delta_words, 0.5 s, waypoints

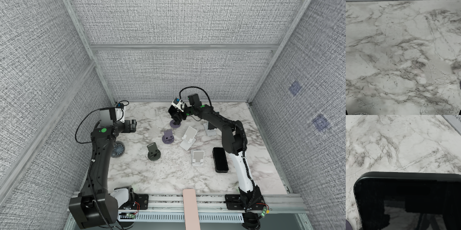R 8 755 641, -79 54 29, 36 1 93, 72. L -261 629 465, 5 68 73, 100 -1 -6, 98. Camera 876, -1 77 64, 100 1 0

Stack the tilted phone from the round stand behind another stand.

R left 9 up 38 tipnear 1 close 41 L up 1 tipaway 1 open 1
